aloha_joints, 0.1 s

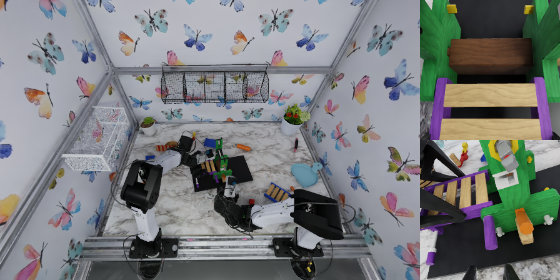R joints 72 99 39 22 51 51, 236 14 88, 89 24 -39, 11 -94 -33, 23. L joints -19 107 67 -26 35 52, 359 89 67, 15 -64 -75, -98 -21 -1, 83. Camera -117 68 881, 63 0 -78, -1 -100 0
[-0.324, 1.863, 1.171, -0.446, 0.605, 0.900, 0.87, 1.260, 1.721, 0.684, 0.380, 0.884, 0.892, 0.24]

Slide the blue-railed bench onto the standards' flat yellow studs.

[-0.303, 1.887, 1.149, -0.394, 0.685, 0.905, 0.44, 1.260, 1.721, 0.684, 0.380, 0.884, 0.892, 0.23]
